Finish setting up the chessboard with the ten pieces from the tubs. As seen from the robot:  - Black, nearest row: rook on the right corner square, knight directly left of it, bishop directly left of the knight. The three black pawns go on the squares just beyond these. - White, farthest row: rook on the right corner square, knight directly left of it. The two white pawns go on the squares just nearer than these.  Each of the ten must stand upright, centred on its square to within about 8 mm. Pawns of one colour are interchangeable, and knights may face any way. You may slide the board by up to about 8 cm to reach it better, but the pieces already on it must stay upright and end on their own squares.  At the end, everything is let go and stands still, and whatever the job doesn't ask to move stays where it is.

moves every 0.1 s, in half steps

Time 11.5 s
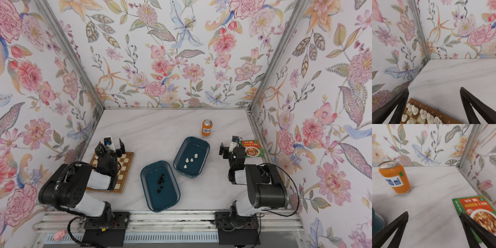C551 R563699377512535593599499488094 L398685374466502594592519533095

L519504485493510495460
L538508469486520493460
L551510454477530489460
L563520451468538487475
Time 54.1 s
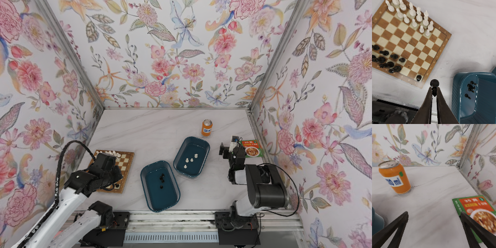C551 R563699377512535593599498488094 L419690327497588547588480542009

L438516498505448495500
L436518498505448495500
L434520498505448497500
L439520501508454498500
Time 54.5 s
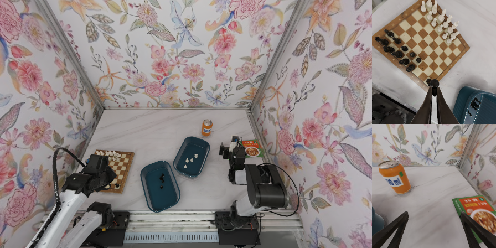C551 R563699377512535593599498488094 L407694327484589543571480567009

L454514504508466500500
L467518507506476501500
L476520510504482499500
L479524509502484500500
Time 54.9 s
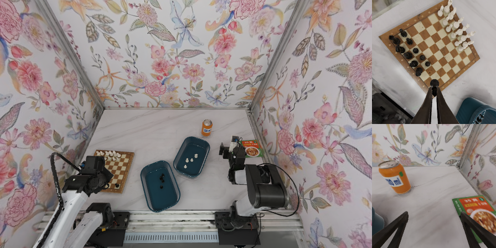C551 R563699377512535593599498488094 L402697327479589541563480575009

L481522508502486500500
L486518509502490500500
L489516507500492500500
L493516506496494501500
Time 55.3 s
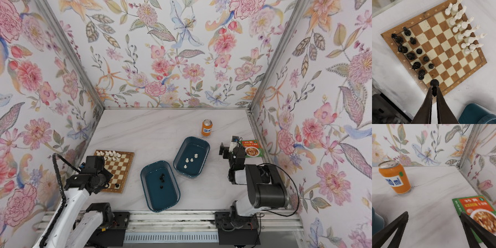C551 R563699377512535593599498488094 L399700327477590537559482579009

L497518503494496499500
L496520501492496500500
L497514503
L497508503
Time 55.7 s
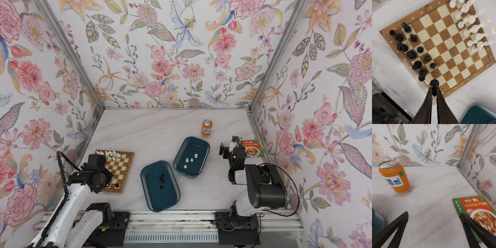C551 R563699377512535593599498488094 L399703326477592532558487580009

L497504505
L497502505
L497502505
L497502505
L497502503
L497502503
L497502503
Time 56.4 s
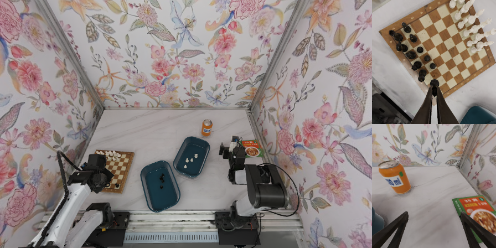C551 R563699377512535593599498488094 L399703327477592532558486580009

L497502503
L497502503
L496502501
L498502500
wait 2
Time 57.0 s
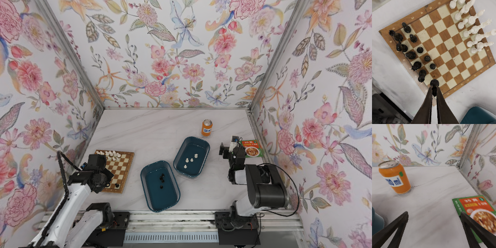C551 R563699377512535593599498488094 L399703327477592532558486580009

hold
L497512497494498499500
L494522491487496499500
L493526489481496498500
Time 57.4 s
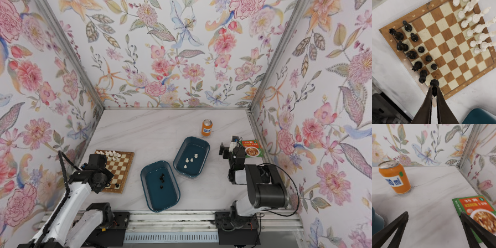C551 R563699377512535593599498488094 L399705326477593528557489582009

L495524489484496500500
L498518492487498499500
L500514492489500498500
L500516490487500499500
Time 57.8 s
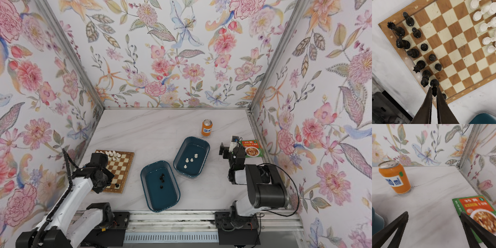C551 R563699377512535593599498488094 L398708325477595521556495583009

L499518488485500499500
L499518488485500499500
L500512490490500500500
L500506492
